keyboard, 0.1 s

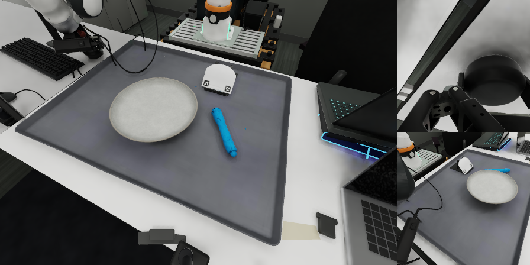R -493 421 738, -5 90 43, -99 1 -14, 68. Camera 421, 1 83 56, 100 -2 0

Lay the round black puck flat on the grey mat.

> x40
